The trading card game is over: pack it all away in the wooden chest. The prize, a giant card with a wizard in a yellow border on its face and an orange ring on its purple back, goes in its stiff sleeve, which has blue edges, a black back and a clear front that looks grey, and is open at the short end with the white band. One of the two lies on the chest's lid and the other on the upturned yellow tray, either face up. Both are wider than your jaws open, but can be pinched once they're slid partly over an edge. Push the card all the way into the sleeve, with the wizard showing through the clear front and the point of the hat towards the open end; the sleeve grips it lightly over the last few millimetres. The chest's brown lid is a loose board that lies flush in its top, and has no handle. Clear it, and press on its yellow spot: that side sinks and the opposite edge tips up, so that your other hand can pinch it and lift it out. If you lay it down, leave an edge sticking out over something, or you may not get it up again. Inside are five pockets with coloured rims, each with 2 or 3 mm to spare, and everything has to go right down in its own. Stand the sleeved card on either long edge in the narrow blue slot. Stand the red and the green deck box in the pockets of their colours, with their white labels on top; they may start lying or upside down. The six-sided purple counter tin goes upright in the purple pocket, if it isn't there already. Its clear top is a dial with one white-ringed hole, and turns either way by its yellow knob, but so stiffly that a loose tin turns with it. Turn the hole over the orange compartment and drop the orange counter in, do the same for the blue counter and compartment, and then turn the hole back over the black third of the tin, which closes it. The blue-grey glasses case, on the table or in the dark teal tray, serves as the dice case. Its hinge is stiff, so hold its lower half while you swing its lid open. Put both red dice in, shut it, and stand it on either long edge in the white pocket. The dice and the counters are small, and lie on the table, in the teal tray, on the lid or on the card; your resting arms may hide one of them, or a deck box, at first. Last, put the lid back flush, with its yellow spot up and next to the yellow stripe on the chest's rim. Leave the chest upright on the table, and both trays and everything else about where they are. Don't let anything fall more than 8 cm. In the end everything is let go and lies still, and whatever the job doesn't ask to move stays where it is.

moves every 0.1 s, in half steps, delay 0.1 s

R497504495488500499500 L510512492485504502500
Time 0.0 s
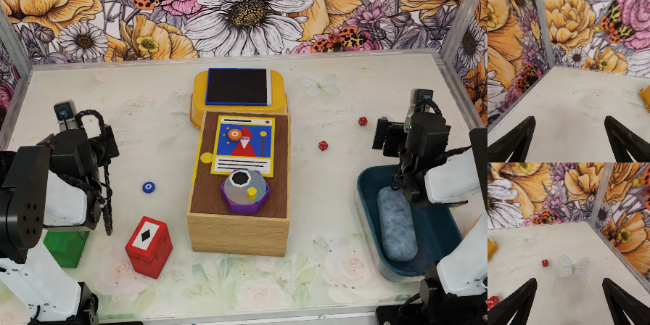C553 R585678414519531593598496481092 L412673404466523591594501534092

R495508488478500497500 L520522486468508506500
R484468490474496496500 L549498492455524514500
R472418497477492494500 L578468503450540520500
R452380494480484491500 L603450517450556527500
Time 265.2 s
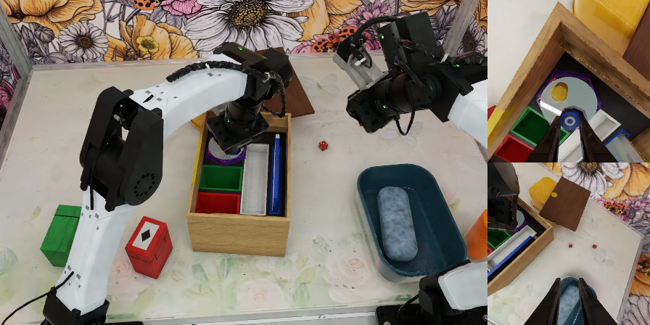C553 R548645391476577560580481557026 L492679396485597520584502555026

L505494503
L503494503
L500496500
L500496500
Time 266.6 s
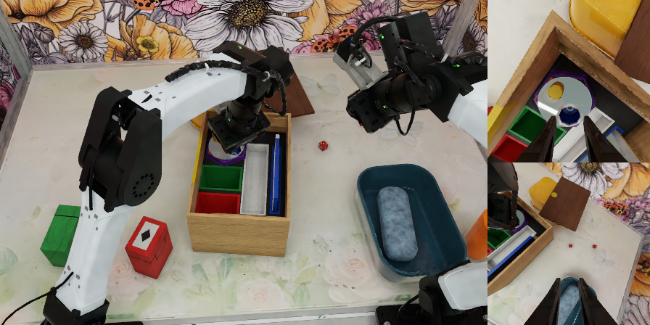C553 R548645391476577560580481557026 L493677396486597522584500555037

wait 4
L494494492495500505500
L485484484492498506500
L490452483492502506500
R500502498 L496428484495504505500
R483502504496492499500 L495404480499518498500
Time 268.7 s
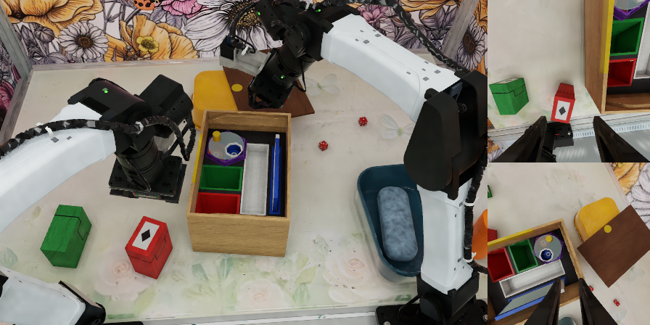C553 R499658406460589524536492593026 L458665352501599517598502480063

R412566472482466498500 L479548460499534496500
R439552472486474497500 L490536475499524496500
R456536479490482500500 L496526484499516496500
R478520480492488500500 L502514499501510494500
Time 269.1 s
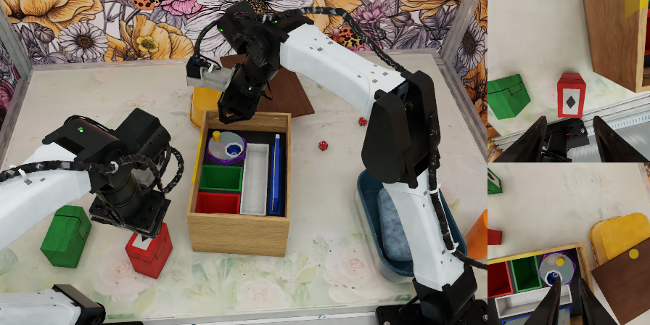C553 R488666405459590515525495597026 L453671345503599516595502469063

R488510483492492500500 L507510504501506496500
R494508484492494500500 L508506508501504496500
R494510484492494500500 L510506509
R494516482492494500500 L510506509
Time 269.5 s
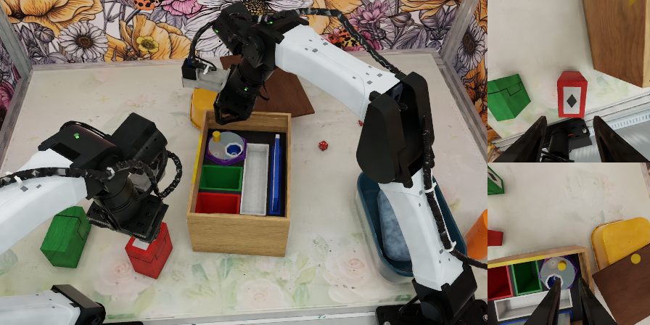C553 R486666405458590514523495597026 L453672344503599516594502467063

R494516482492494498500 L508506508
R496516484492496498500 L509506506
R497514487494496499500 L505504503
R500506492 L503502503
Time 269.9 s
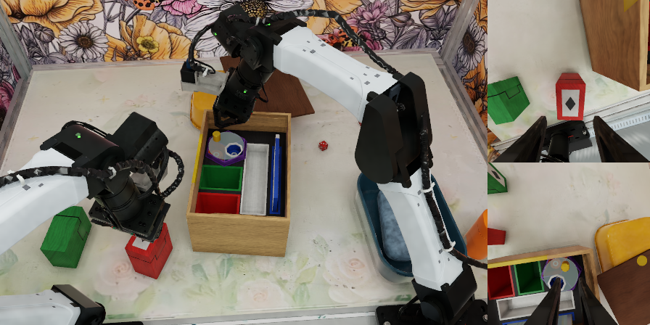C553 R486668404459591511521498598026 L454672345505599516594501466063

hold
hold
hold
hold
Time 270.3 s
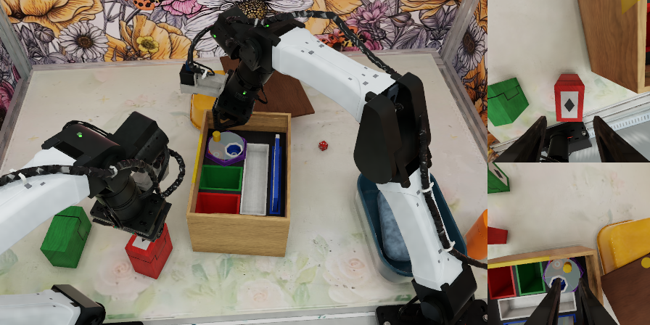C553 R485668403458590510521499598026 L454673345505599516594500465063

hold
R500496500
R500494502
R500492502
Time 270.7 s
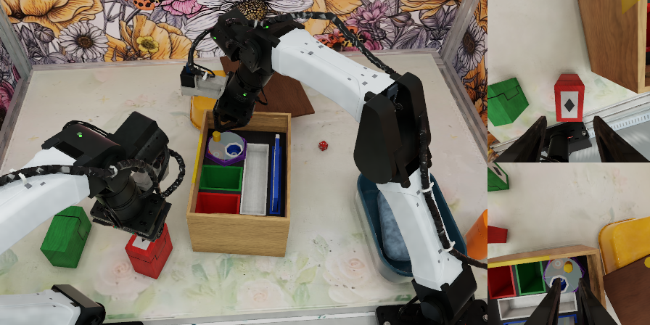C553 R486669403459591509521499598026 L454673345505599516594500466063

R500492502
R495496505
R492500508505502503500
R488514507505502505500
R484526504505502503500
R487514503505502503500
R486502507507502506500
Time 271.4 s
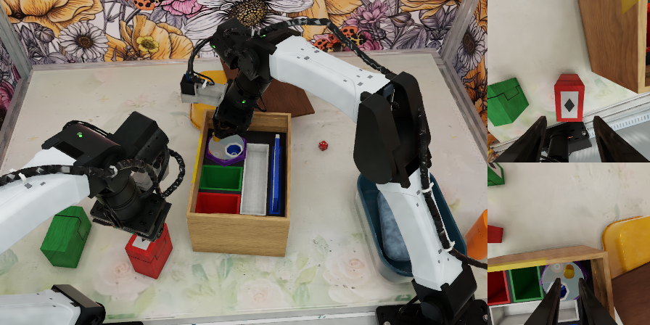C553 R485674402460591508520500598026 L454673345505599516594500466063

R487500509507502506500
R492504506505502503500
R495502505505502503500
R495502505503502503500
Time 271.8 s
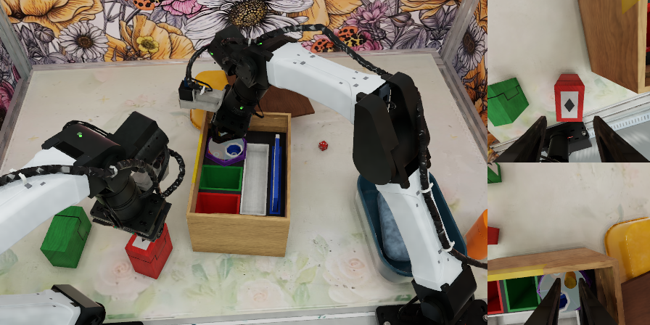C553 R484678402459591509520500598026 L454673345505599516594500466063

R495502505
R493494504505504503500
R496500501504504501500
R498504500500502500500
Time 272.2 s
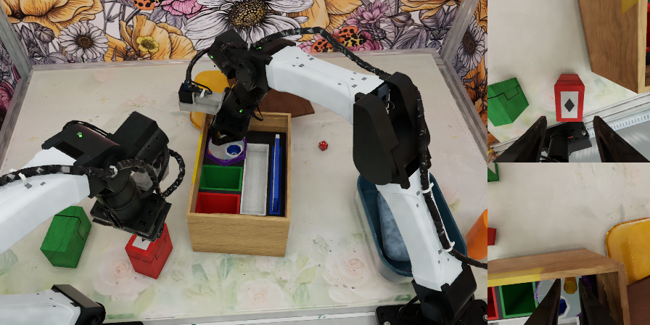C553 R484679403458590509520499598026 L454673345505599516594500466063

hold
hold
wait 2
R500502500500502498474
R500504500500502498474
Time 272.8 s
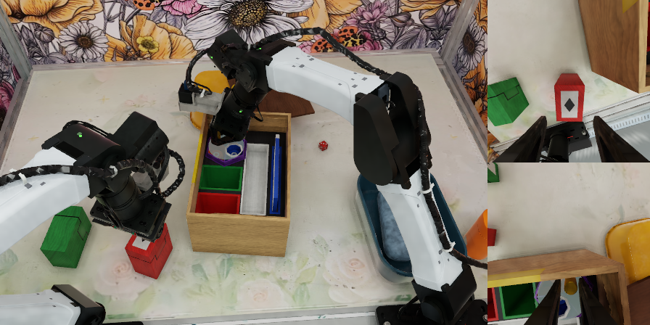C553 R483679403458590510520499598021 L454673345505599516594501466063

R502504499500502498485
R502504499500502498485
R502504499500502498485
R502504499
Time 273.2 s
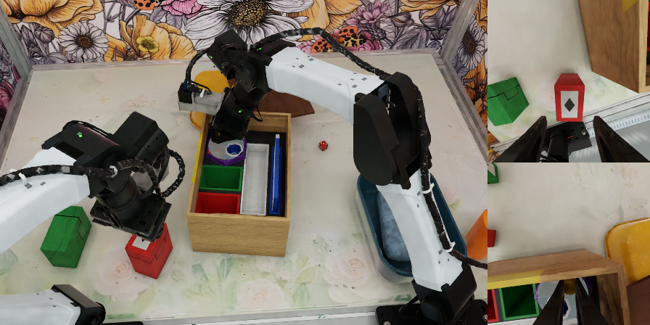C553 R483679403458590510521499598015 L454673345505599516594501466063

hold
R502504499
R502504499
R502504499
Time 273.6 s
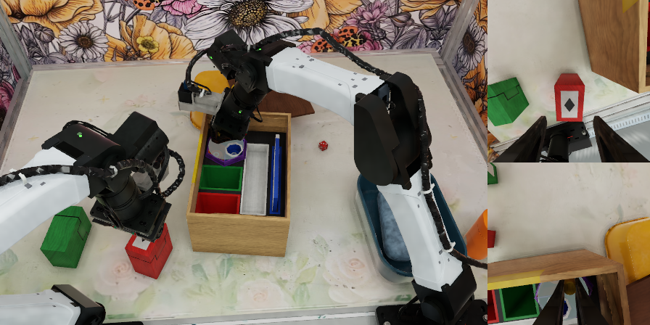C553 R483679403458590511522499598015 L454673345505599516594501466063

R502504499
R502504499
hold
R502504499
hold
R501504496
R498502493
R496504484
R494504476
R496504468
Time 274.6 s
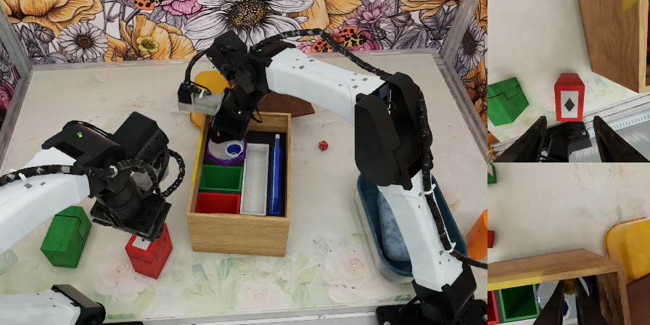C553 R483678402458590512522497598015 L454673345505599516594501466063

R497504462
R505504464
R512504468494500499490
R517504471494502499490
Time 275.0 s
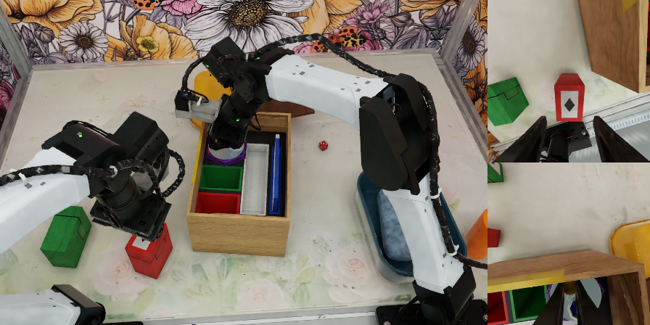C553 R482678398458590512520496598015 L454673345505599516594501466063

R521504474494502499490
R521506474492502498490
R525506475491502496490
R529506474489502495490
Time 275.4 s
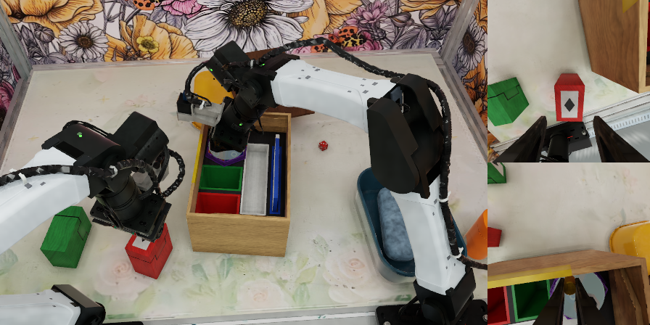C553 R483678396456588515520494598015 L454673345505599516594501466063

R532506477487502493490
R534506480487502493490
R533506483489502493490
R532504485489502495490
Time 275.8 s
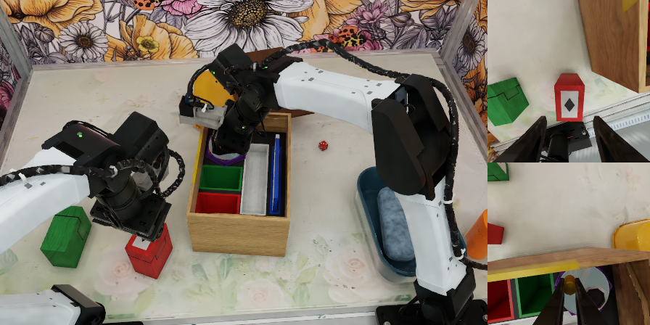C553 R484678394456588515520494598015 L454673345505599516594501466063

R530504487489502495490
R526504488489502495490
R522504487489502495490
R522504487489502495490
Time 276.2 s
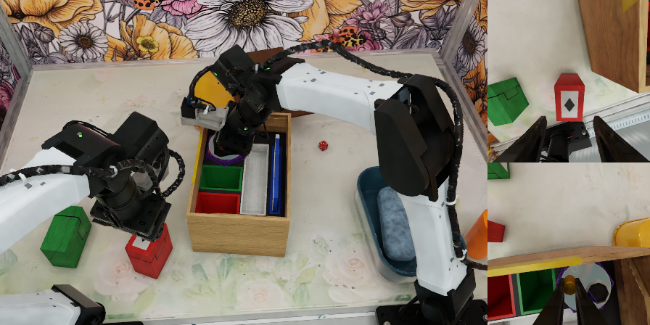C553 R485678394456589514520494598015 L454673345505599516594501466063

R522506487487502495490
R519504488489502495490
R519504488489502495490
R517504490491502496490
R513504491493502496490
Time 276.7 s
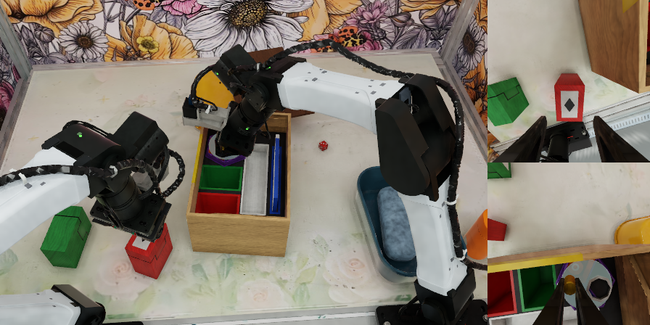C553 R487679393457590511520497598015 L454673345505599516594501466063

R501502494
R495500497
R496500499
hold
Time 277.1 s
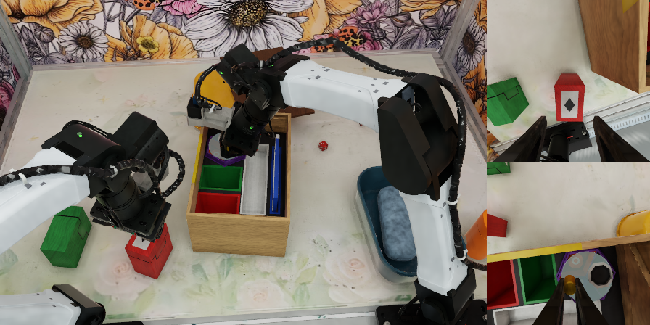C553 R488679393458590511521498598015 L454673345505599516594501466063

R498500500500500500514
R498500500500500500511
R498500501500500500509
R494500507
R494500507
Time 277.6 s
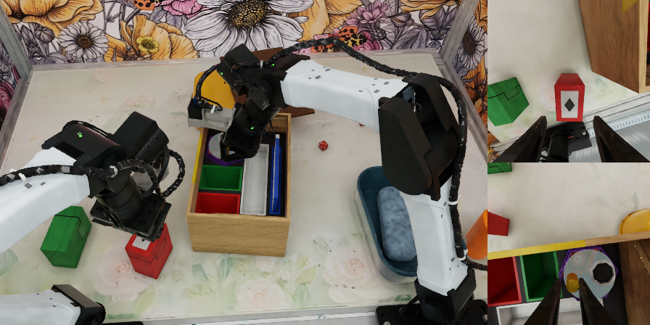C553 R489679392459591509521500598026 L454673345505599516594501466063

R494500509
R494500509
R494500507
R494500507
R495502505
R497502505
R497502505
R497502505
R497500505
R497500505
R497500505
R497500505
R497500505
R497500505
R497500505
R497500503
R497500503
R497500503
R497500503
R497500503
hold
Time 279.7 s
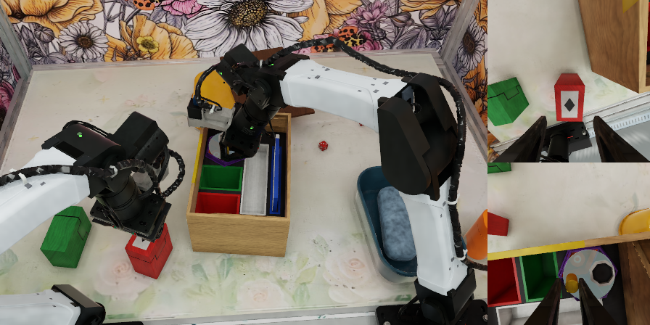C553 R489679392459591509521499598026 L454673345505599516594501466063

hold
hold
hold
hold
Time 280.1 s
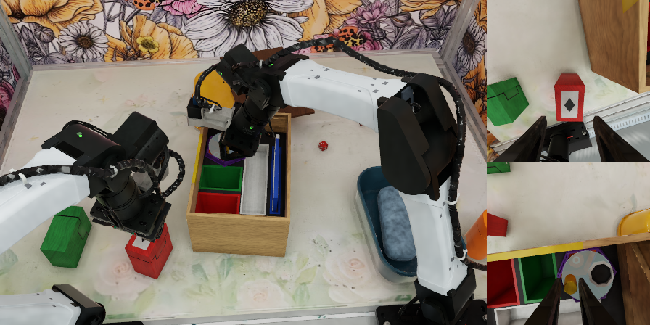C553 R488679393459590510521499598026 L454673345505599516594501466063

hold
R503496495499500498500
R509490490495500495500
R516468485493500494500
R521446481494500492500
R534416488493502494500
R542392498497504497500
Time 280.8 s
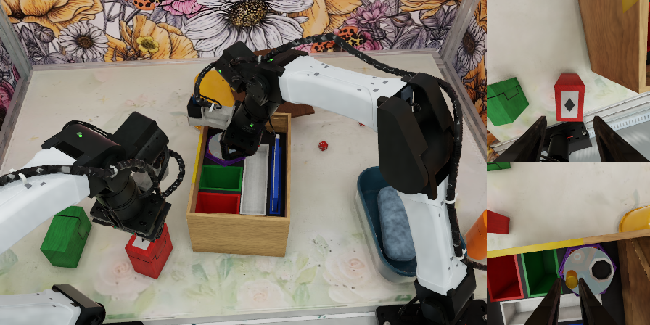C553 R490675392462592508521500598026 L454673345505599516594501466063

R559386521498510500500
R575392539498518500500
R584400550498522501500
R582408551498520501500
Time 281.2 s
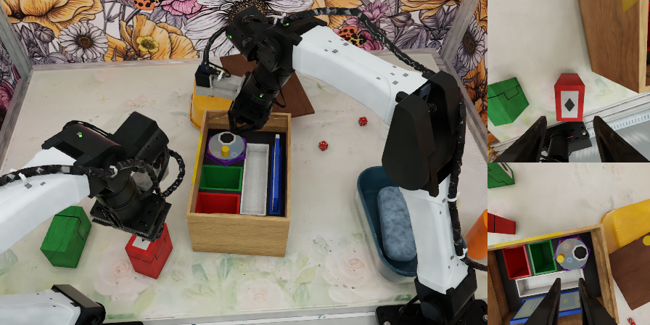C553 R497659400461591513530499595026 L454673345505599516594501466063

R563434536500514502500
R544450523500510502500
R526470502
R514474495
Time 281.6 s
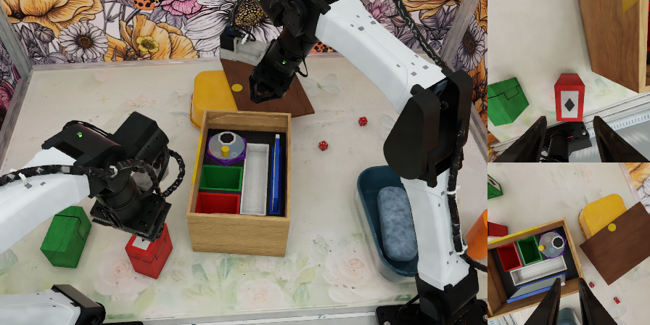C553 R504652407462591517538498593026 L454673345505599516594501466063

R509480490
R508478492
R508478494
R506478493
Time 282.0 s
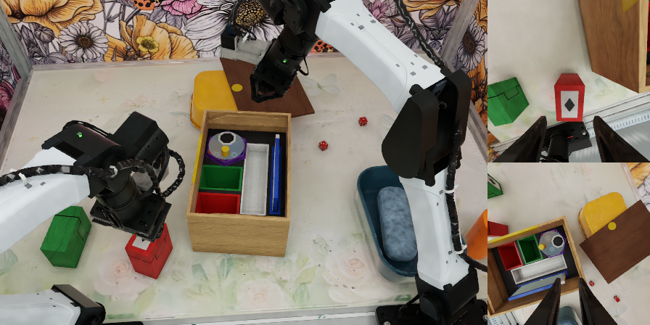C553 R505652406463591516538499593026 L454673345505599516594501466063

R505478495
R503480497
R501480496503498505500
R499484496
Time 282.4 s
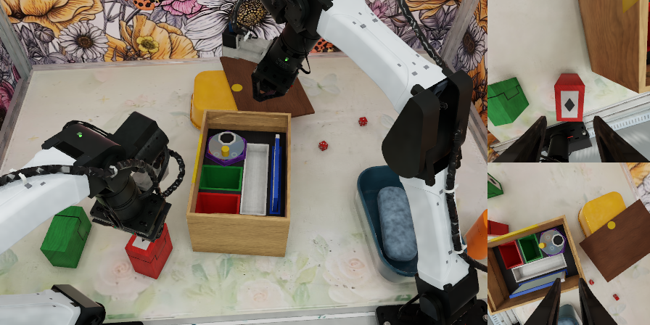C553 R506651407463591516538499593026 L454673345505599516594501466063

R500488494
R499488496
R501488496
R500494498
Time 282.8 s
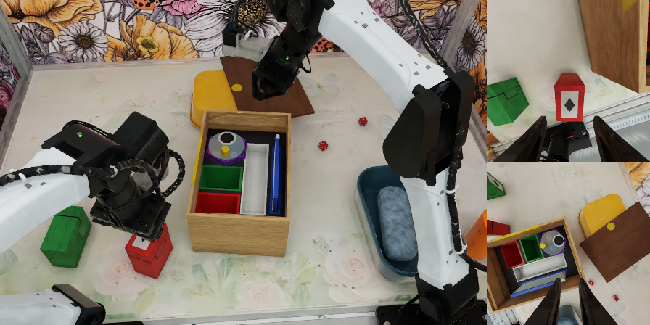C553 R505650406462591516537499593026 L454673345505599516594501466063

hold
hold
R500506500
R500504502
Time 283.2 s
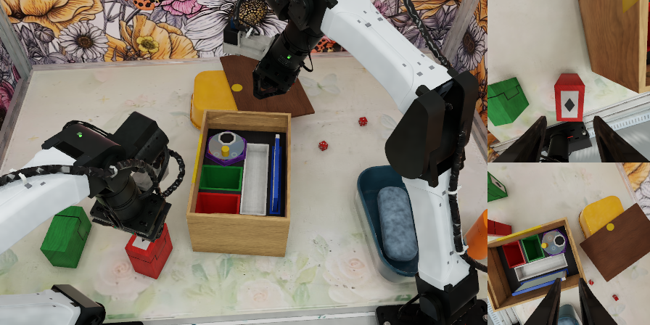C553 R506649406461591516537499593026 L454673345505599516594501466063

hold
hold
hold
hold
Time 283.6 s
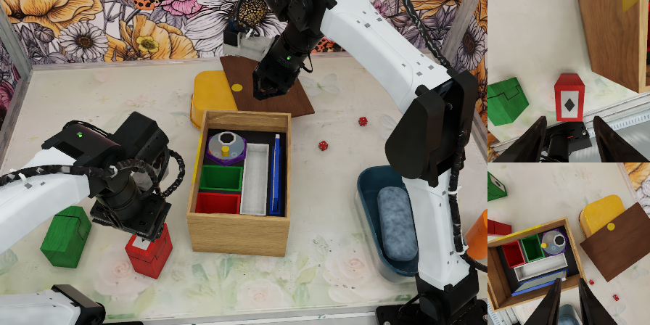C553 R505649406461591516537499593026 L454673345505599516594501466063

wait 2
L501506502502500499500
L504510507503500497500
L506524510
L504538509505500497500
L503538503
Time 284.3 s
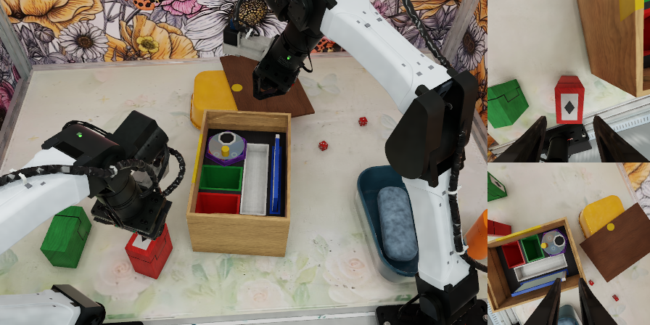C553 R505649406461591517537499593026 L454674346506598517594500466063

L502536500
L501532502
L500534500
L499532498
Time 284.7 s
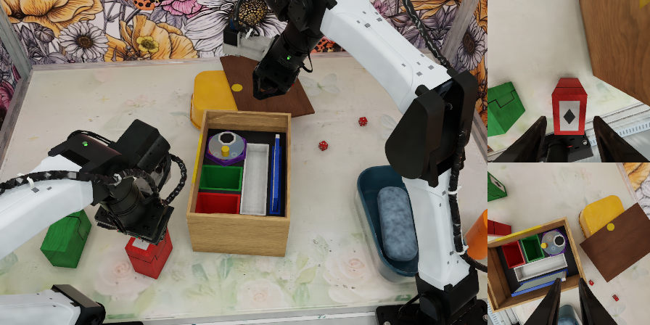C553 R505649406461591517537499593026 L455678346506598518594500466063

L500528500500502500500
L498528500
L499524498
L496526493498500501500
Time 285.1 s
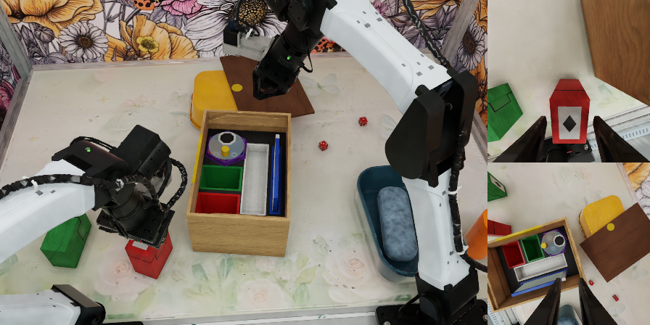C553 R505649406461591517537499593026 L454681347506598518594500466063

L496524491495502503500
L496522491
L496520493
L498518493
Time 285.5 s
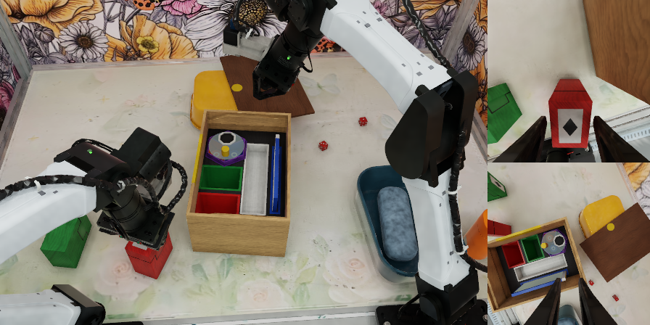C553 R505649406461591517537499593026 L454682346506598517594500466063

L498516493
L498516493
L496516493
L498514493
L499508498
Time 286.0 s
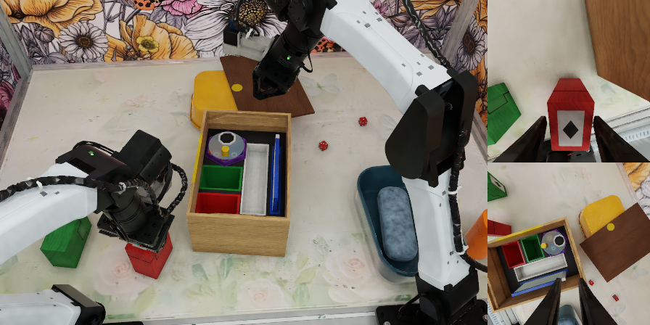C553 R505649406461591517537499593026 L454683346505599516594501465063

hold
hold
hold
hold
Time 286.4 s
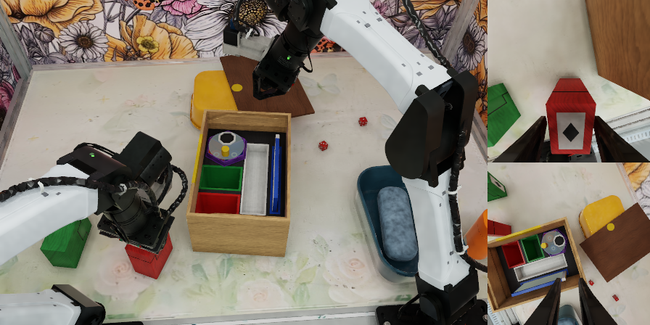C553 R505649406461591517537499593026 L454684346505599516594501465063

L500500498500498500460
L500500498500498500460
L500500500500498500460
L498500500500500500460
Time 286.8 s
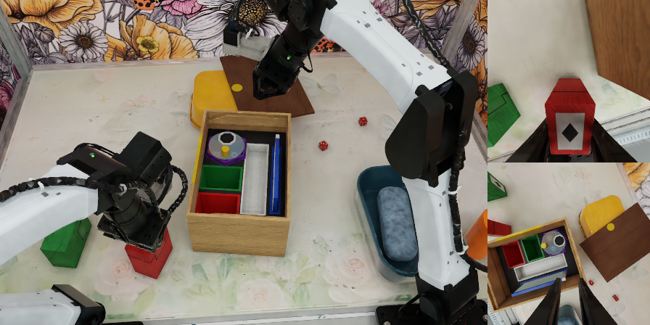C553 R505649406461591517537499593026 L454684346505599516594501465048

L500500498500500500460
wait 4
L494492492496498501490
L489484485493498504490
L488452481492500506490
L488420481492502506490
L497382495499508504490
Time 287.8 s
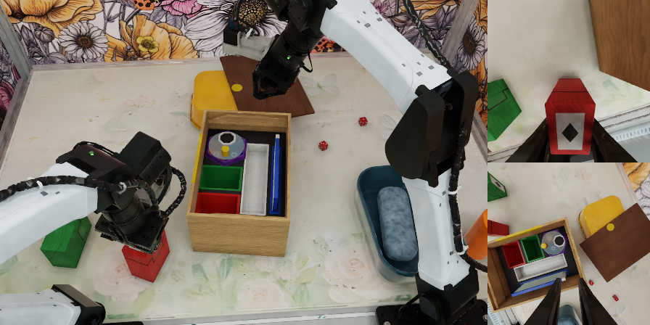C553 R505649406461590517537499593026 L452680343503599512594502465048

L506358508506514501490
L514354510507526504490
L517360508508538508490
L522380510510546511490
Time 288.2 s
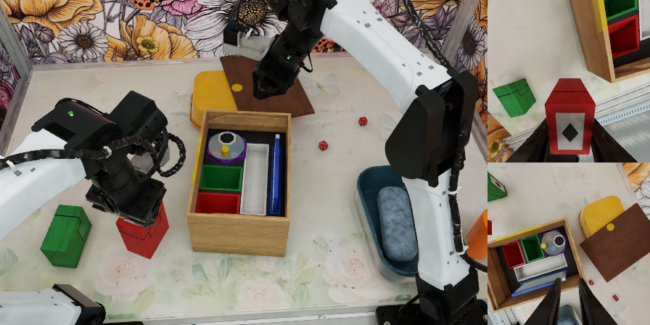C553 R505649406461590517537499593026 L456658347505598517590503457048

L525392515512552511490
L531412518514554512490
L534426523514556512490
L539442524516556512490
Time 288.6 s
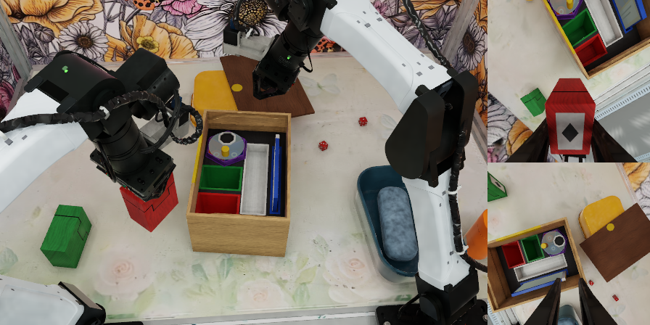C553 R505649406461590517537499593026 L462644350506598521577509437048

L543448527516556512490
L546456530516556512490
L550460531518556511490
L552466531518556511490
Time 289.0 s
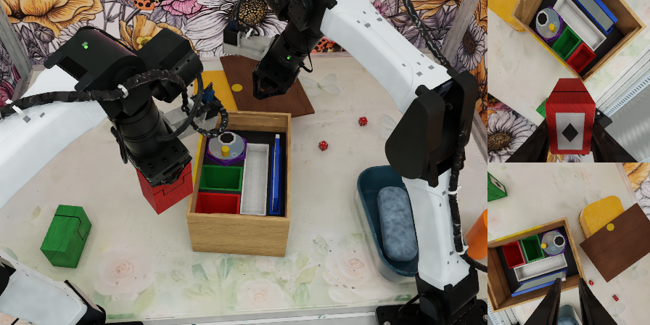C553 R505649406461590517537499593026 L469640353506597523557516419048

L554468530518556511490
L556470530518554511490
L559472529518554511490
L561476528516554510490
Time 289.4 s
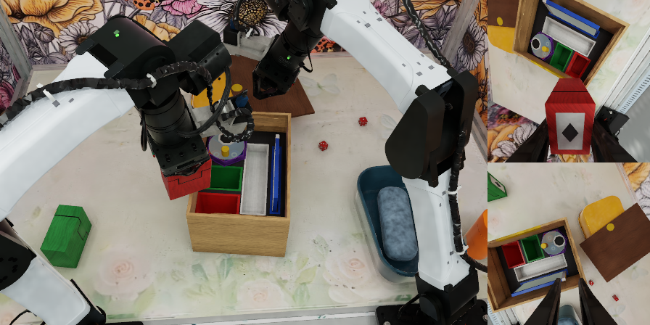C553 R505649406461590517537499593026 L476639356506597525535522409048

L564480526516554512490
L560486523514550512490
L559490521512546511490
L551498519508538508490
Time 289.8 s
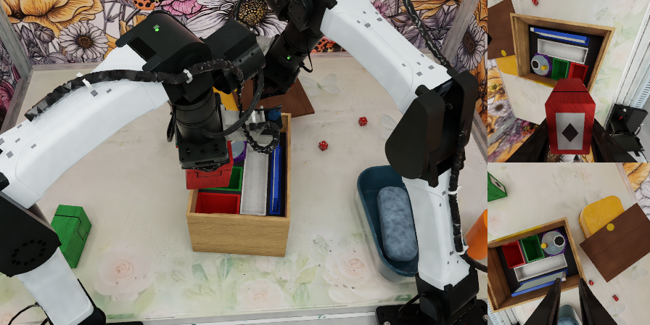C553 R505649406461590517537499593026 L486640359505597526506525403048

L545502517507530506490
L533518515505522505490
L529528515503514503490
L519538513504510501490
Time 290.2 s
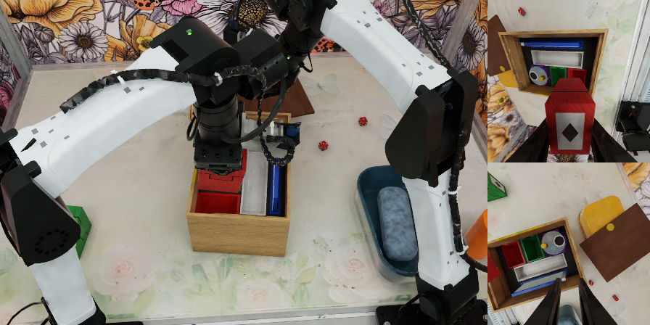C553 R505649406461590517537499593026 L490644359503597524494524403048

L512546511504506501490
L510536509504504499490
L510520509507504496490
L508506508508504492490
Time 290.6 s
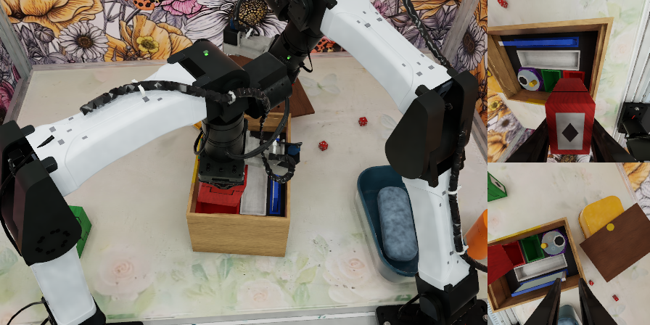C553 R505649406461590517537499593026 L489653359498598520492520402048

L504502507508504492490
L501496504508502492490
L503486505510502492490
L501484504508502492490
